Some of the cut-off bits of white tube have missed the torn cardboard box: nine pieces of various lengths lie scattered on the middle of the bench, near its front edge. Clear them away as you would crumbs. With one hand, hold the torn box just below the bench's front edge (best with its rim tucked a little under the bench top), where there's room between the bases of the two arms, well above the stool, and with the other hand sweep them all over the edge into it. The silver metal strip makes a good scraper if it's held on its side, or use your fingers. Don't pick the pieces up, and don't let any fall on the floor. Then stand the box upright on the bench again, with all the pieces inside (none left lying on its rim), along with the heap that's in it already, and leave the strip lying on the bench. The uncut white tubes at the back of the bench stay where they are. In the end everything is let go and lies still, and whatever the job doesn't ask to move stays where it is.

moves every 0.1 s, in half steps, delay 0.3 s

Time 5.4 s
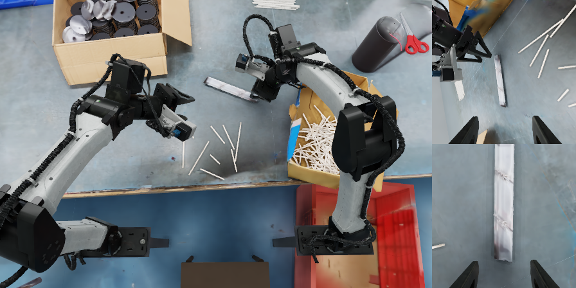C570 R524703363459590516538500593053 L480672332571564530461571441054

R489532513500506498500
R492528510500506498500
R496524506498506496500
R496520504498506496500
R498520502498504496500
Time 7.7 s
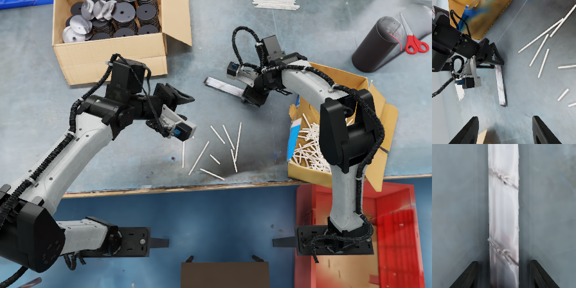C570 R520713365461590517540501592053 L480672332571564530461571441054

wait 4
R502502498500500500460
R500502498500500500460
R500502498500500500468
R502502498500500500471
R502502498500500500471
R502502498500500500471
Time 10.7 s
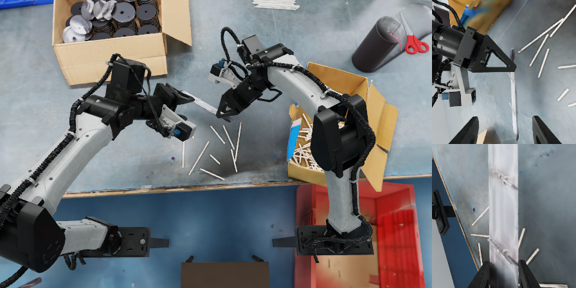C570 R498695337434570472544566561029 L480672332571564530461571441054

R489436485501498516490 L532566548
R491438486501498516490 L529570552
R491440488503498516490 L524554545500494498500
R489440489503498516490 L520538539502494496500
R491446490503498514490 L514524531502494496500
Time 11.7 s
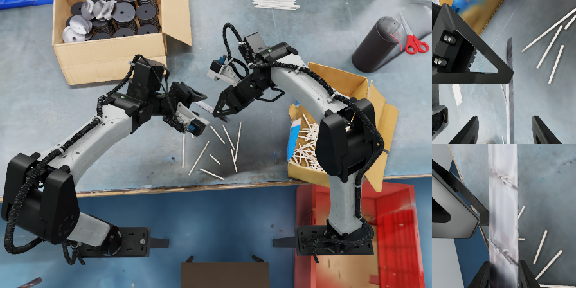C570 R495685335427562472538571559029 L487682339571563530460572443054

R502510500 L502520510
R502508500 L502520510
R502506502 L502520508
R500506502 L500514504
R500506502 L500508502
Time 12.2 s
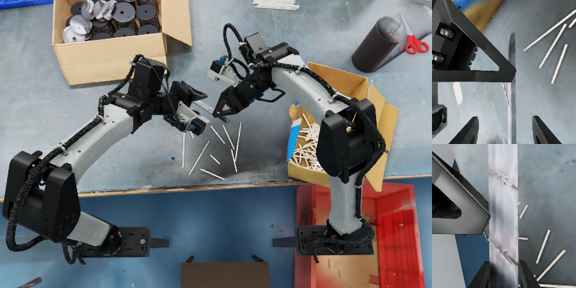C570 R495686334427562471538572558029 L487683340571563530461572443054

R500506502 L498504498
R500506500 L498506498
R500506500 L498506496
R502506500 L500504498
R502506500
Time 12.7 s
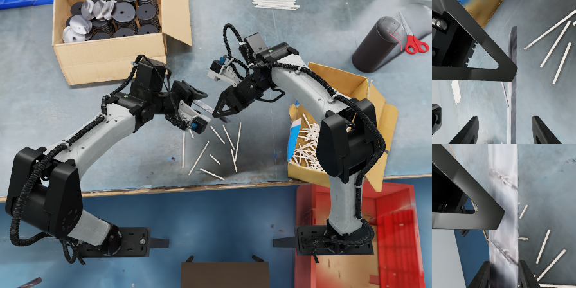C570 R495686334427562471538572558029 L488684341571563531462572442054

R502506500
R502506500
R502504500
R500504500
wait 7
R500502502500500498504 L500498500500500502494
L500498500500500502494
L500498500500502500488
L498498500500502500488
L498498500500502500488
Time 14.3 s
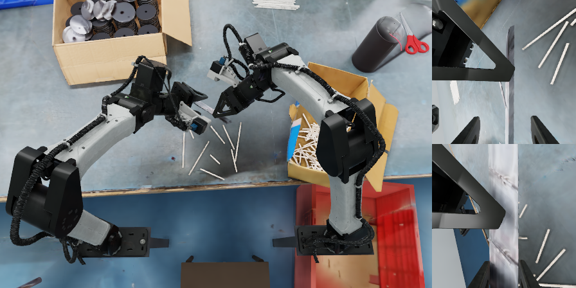C570 R496686334428563471539572558029 L488685341571564531461571441049

L498496500500502500488
L498496500500500500488
L498496500500500500488
L500496500500500500488
R500496502 L500496502502502500489
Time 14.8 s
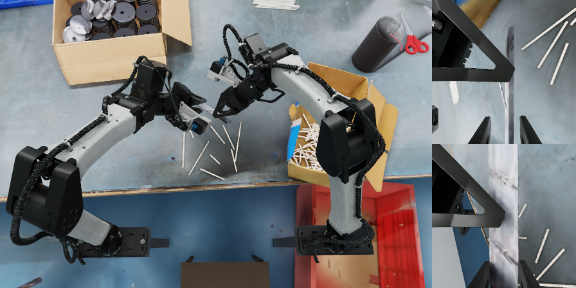C570 R496686334428563471539571558030 L488685341571564530461571441025

R500496500 L500496502502500500491
L500494502502500500494
L502492504502500498495
L502492504502500498495
L502492504502500498495
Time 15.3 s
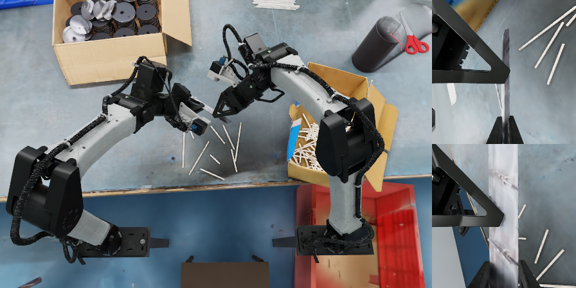C570 R495686335428563471539571558030 L487686340570565529460570441006

R500498500500500500523 L504492504502500498504
R500498500500500500523 L504492504
R500498500500500500514 L502492504
L502496502
hold
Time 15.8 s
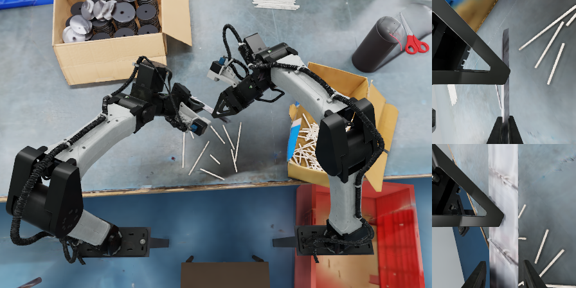C570 R495686335428563471539571558051 L487685340570565530460570441006

hold
R510490502504500498500
R520482507506502496500
R549462518514504491500
R575444528523506485500
R614430538539502478500 L492502504494496500500
R644420543551496473500 L484506509488492501500
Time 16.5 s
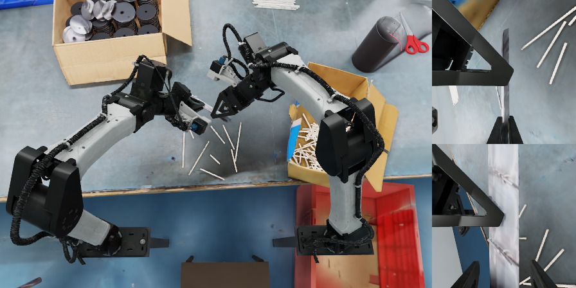C570 R496686335429564471540571558051 L487685341570564530460571441006

R670424542560486467500 L465518516474480507500
R682436541564478463500 L445532521459472512500
R692456538560474461500 L425546520447464517500
R694468536556470461500 L417556516441460521500
R694474538550470464500 L413560510437458523500
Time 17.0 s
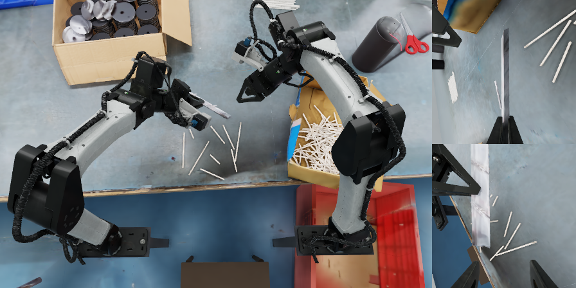C570 R520675346439578491548546574051 L486684344569566530464567435006

R692476538548468468500 L414562504433458523500
R688482537539466474500 L414562502433458523500
R682494537533466478500 L412560498431458523500
R668514538523468481500 L416558490433460523500
R657538532511470483500 L421554484435464521500
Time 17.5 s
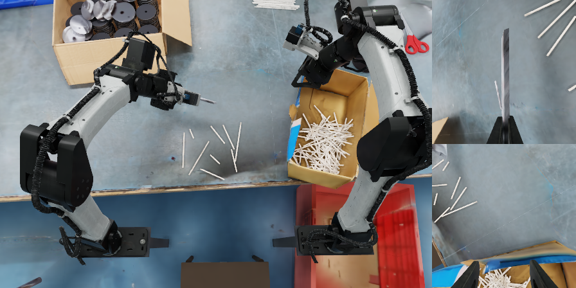C570 R558670357453588511545512589051 L473690353556579523478541411006

R625552520503474486500 L435546475445470519500
R600552511498478490500 L448538467453478516500
R566546495494482494500 L462530462461484512500
R547538490492488498500 L470524464469490510500
R525532479486492499500 L476522467476492509500
